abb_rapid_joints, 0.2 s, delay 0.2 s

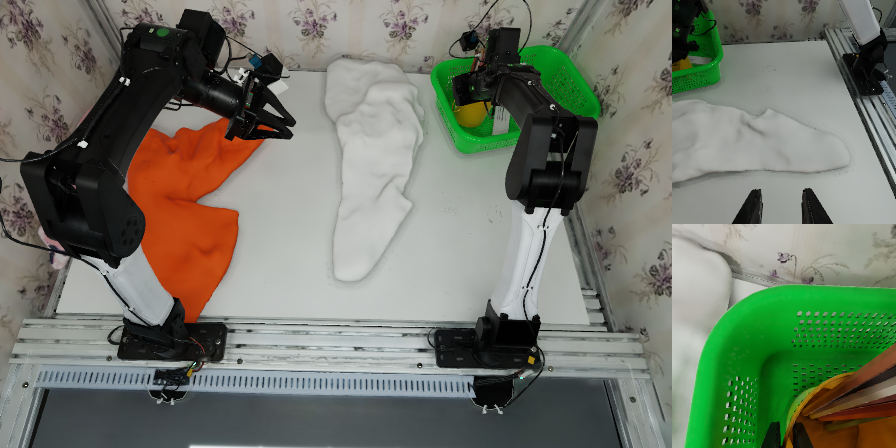R joints -3 132 108 -25 -8 -16, 599 -300 104, 66 12 -74, 26 -96 8, 6. L joints -13 103 101 -77 59 75, 312 83 291, -8 -86 -50, -100 9 1, 22. Camera -150 -3 839, 45 0 -89, 2 -100 1
T_ROB_R: MoveAbsJ [-2.5,132.5,107.8,-25.4,-8.0,-16.3], vmax, fine, tool0;
T_ROB_R: g_MoveTo 6.4;
T_ROB_L: MoveAbsJ [-13.2,103.0,101.4,-76.6,59.0,74.5], vmax, fine, tool0;
T_ROB_L: g_MoveTo 21.9;

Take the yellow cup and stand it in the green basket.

T_ROB_R: MoveAbsJ [-2.4,132.4,107.6,-25.2,-8.0,-16.3], vmax, fine, tool0;
T_ROB_R: g_MoveTo 21.6;
T_ROB_L: g_MoveTo 22.2;
